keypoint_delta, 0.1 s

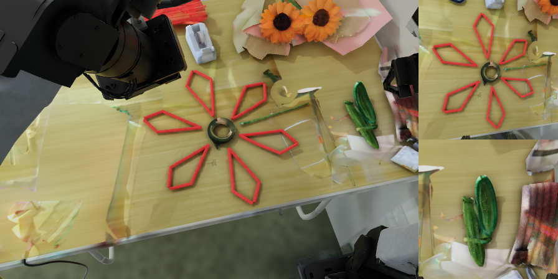R 398 527 401, -5 92 39, 98 -3 19, 85. L -57 382 303, 20 84 50, 91 -34 22, 27. Camera 703, 3 89 46, 100 -3 0

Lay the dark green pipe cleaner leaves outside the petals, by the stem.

R497555509488501480494507492 L500500500504499501496502499
